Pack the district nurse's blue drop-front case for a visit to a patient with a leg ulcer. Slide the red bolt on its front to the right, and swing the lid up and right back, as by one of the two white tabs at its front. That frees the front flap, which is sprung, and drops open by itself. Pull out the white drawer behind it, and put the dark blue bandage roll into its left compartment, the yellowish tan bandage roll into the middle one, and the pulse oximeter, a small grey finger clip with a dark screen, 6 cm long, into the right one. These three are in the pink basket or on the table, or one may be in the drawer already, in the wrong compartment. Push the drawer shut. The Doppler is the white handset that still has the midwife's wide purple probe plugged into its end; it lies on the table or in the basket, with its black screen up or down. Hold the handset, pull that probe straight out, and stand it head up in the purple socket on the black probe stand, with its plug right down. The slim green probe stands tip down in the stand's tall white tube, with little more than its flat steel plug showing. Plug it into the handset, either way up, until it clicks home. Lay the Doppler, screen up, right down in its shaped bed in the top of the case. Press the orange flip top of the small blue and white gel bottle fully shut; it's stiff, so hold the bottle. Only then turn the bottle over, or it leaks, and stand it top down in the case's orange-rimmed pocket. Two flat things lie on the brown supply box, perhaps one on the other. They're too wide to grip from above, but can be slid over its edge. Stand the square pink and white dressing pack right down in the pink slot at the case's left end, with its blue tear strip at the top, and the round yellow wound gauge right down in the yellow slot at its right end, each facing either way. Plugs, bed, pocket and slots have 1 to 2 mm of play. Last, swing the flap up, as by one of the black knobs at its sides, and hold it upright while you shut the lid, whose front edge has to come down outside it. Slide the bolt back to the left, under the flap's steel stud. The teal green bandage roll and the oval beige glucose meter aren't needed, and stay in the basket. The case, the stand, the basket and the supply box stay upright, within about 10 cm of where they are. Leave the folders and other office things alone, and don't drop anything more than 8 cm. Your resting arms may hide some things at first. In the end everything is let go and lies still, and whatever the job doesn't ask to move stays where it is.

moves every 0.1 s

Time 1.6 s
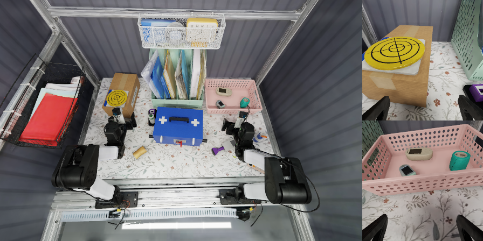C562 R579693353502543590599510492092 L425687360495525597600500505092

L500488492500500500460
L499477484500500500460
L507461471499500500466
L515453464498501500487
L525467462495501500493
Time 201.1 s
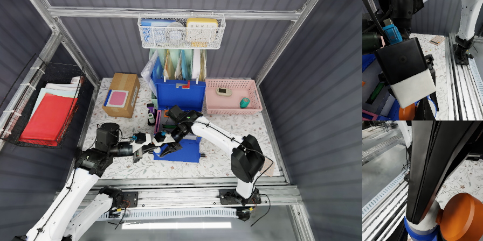C562 R478668296429542444442511581034 L480651298592536517519500402000

R504501499 L502500494498503499500
R503501500 L501499496
L501500497
hold
hold
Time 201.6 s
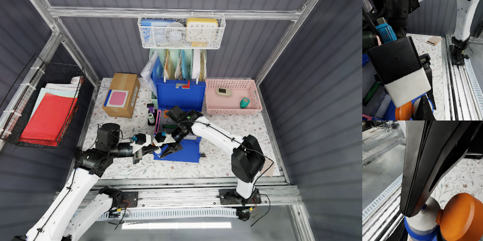C562 R479668295430543443442512581034 L480651296593535515517497401000

hold
hold
L491501496
L483502491500500501500
L477500493500498500500
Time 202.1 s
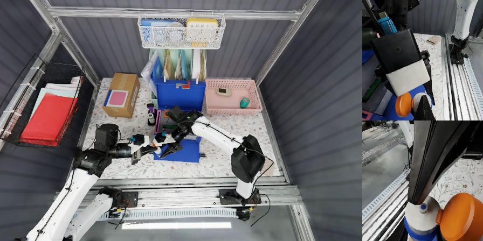C562 R479668295430543443442512580034 L479651296592535514517497401000

L475498495501497500500
L479496506502495500500
L482494515503493500500
L488492523504491500500
L491493528504490499500
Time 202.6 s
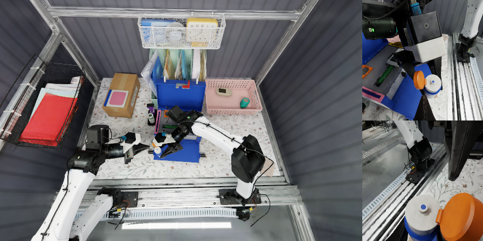C562 R479668295430543443442512580034 L470652299591536523526496403000

L494492523504492499500
L497494524503492500500
L499497524502492501500
L499498521502492501500
L503498516501494501500
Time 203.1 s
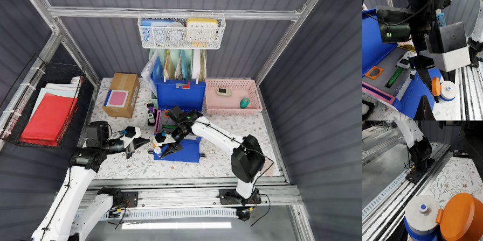C562 R479668296430543443442512581034 L470651305589534529531497405000

L506498512501496501500
L508500510501497501500
L504501510501497501500
L503501509501497501500
L504501508501497501500
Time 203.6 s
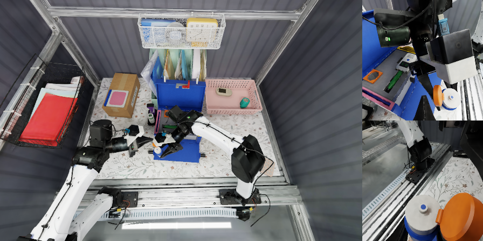C562 R479668296430543443442512581034 L473651306590534528531497405000

L506501506501498501500
L506501506500499501500
L503501508
L500501508501497502500
L498498508502496501500
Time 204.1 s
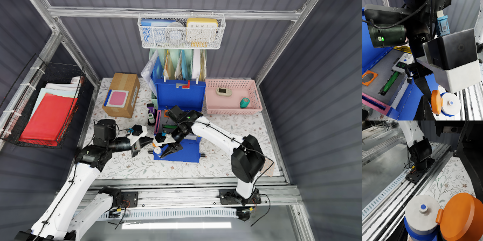C562 R479668296430543443442512581034 L476652306590535525529496404000

L498497507503496501500
L498496507503497501500
L498497506502497501500
L499497505502498501500
L499497504
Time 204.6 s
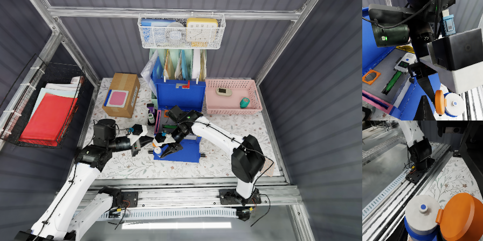C562 R479668296430543443442512581034 L475652307589536528531497405000

L499496503
L500496502
L500496501
L500497501
hold
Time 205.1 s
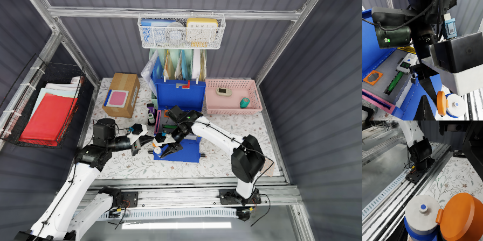C562 R479668296430543443442512581034 L475651308589536529531498405000

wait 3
R501500503500501500490 L504500496500502500500
R502500506500502500490 L507500494500503500500
R504500509500503500490 L510500491500505500500
R505500510500503500490 L511501490500505500500
R504500507 L507501494500503500500
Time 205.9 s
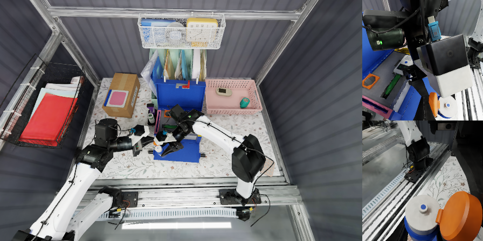C562 R480668297429543444443512582034 L478651307590536526528500404000

R504500508500503500490 L508501491499504499500
R504500508 L508502489498505499500
R504499509500503500490 L509502488497506499500
R503498510500503501490 L509503487497506499500
R503498510500503501490 L509503486497506499500
